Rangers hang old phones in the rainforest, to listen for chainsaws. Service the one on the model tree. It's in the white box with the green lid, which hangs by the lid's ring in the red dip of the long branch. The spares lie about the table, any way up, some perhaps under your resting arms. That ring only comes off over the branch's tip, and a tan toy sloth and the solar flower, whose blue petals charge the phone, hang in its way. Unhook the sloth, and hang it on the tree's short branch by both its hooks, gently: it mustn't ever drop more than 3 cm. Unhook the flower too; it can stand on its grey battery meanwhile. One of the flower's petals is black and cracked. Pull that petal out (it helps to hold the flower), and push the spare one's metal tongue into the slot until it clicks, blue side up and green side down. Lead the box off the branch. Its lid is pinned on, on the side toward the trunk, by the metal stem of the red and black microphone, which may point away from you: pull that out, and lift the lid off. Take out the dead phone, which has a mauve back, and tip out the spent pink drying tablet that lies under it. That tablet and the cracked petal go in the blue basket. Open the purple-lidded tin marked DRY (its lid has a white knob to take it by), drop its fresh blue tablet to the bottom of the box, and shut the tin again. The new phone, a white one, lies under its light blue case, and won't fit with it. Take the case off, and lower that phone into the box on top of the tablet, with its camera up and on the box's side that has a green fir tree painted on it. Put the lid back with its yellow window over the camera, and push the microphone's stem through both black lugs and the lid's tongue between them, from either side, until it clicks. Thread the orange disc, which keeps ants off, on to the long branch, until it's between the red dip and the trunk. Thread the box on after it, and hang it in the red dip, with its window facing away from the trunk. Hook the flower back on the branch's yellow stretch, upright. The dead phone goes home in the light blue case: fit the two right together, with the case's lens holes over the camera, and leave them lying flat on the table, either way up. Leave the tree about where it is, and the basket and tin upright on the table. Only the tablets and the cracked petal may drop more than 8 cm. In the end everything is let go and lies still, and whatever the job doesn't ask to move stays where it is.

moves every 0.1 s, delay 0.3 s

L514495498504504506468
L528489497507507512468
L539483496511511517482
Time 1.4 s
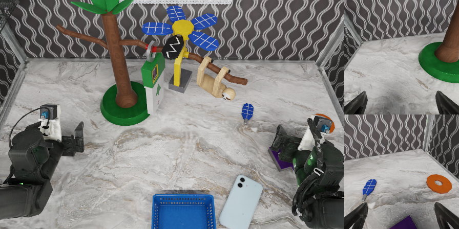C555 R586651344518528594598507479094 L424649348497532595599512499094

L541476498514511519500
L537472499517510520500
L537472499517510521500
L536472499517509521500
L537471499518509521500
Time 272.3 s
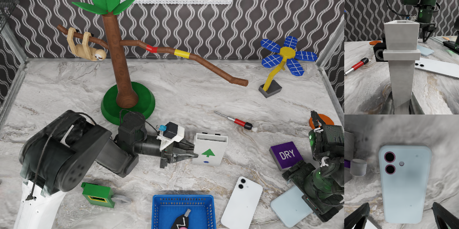C555 R583666303508599507554501416089 L518660331599507489489501401020

R471495509492487507500
R468494514494485508500
R469494512493485508500
R470495511493486507500
R471496511494486507500
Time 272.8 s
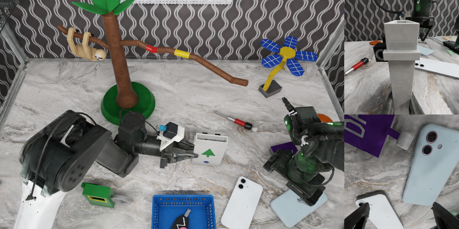C555 R572663307502600498569498427089 L518660331599507489489501401020

R476496508495488506500
R478496507495489506500
R480497507495490506500
R484498505495492505500
R486498503496493504500
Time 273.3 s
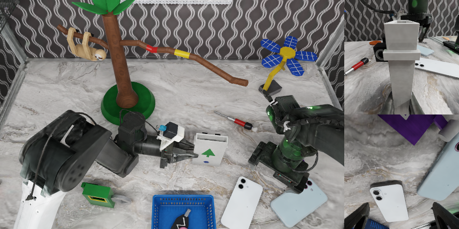C555 R563661312497600492579498439089 L518660331599507489489501401020

R486498503496494504500
R486497503496494504500
R486498505496494504500
R487498504497494504500
R489499502497495504500
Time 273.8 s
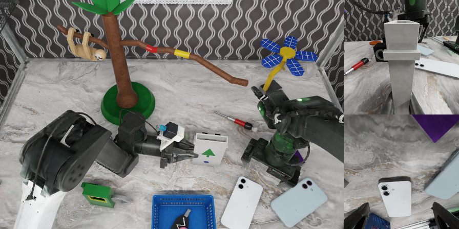C555 R558661313495599488584498445089 L518660331599507489489501401020

R492499501498496503500
R493499501498497503500
R494499501498498502500
R494499501498498502500
R494499501498498502500
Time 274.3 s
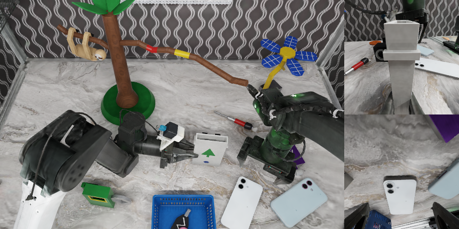C555 R556660314493599486586499449089 L518660331599507489489501401020

R495500501
R497500500
hold
hold
hold
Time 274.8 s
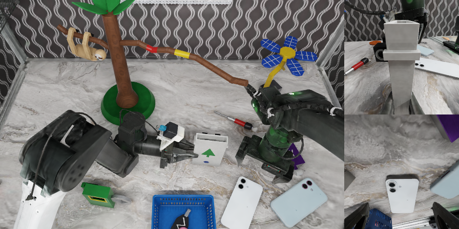C555 R555660315492599485587499450089 L518660331599507489489501401020

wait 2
R499512497
R499521494
R499524492
R500525492
R499523497
R499518499
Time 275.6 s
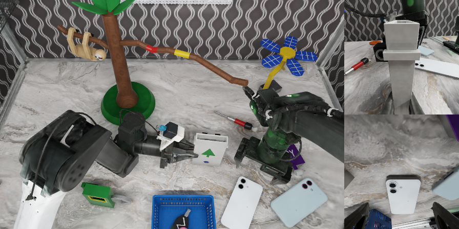C555 R554663314492598484587499451089 L518660331599507489489501401020

R499517499
R499515498
R499515497
R500513497
R500512497
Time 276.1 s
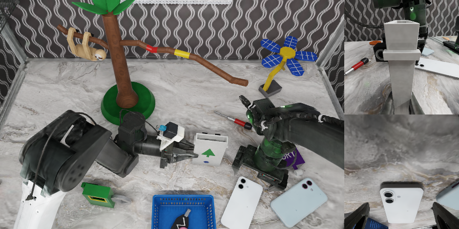C555 R554669312492598484588499452089 L518660331599507489489501401020

R500512497
R500514496
R500513496
R501511496
R501507497
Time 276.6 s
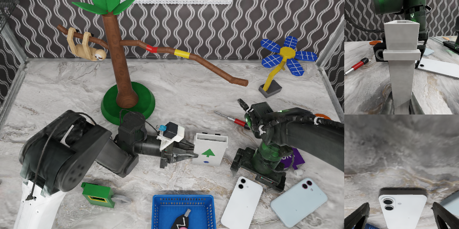C555 R554672312492598485588500452089 L518660331599507489489501401020

R501505497
R501505496
R501505496
R501504496
R501502499
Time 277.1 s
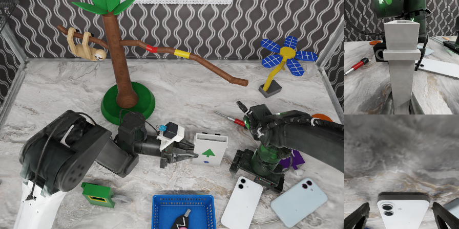C555 R553674312492599485588500452089 L518660331599507489489501401020

hold
hold
hold
R500500500500500501460
R500500500500500501460
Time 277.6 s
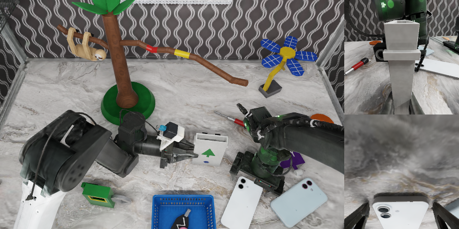C555 R554675311492598484587499451089 L518660331599507489489501401020

R501500499500500500460
R501500499500499500460
R501500499500499500460
R501500499500500500460
R501488499
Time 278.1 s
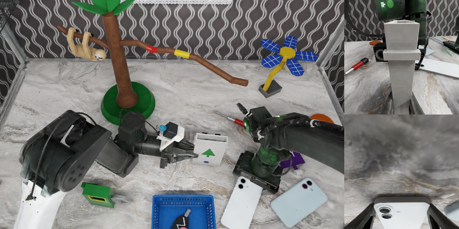C555 R553675311491598485587500451071 L518660331599507489489501401020

R501475499
R500463499
R500452501
R499447504
R500447501
R503447496503498499490
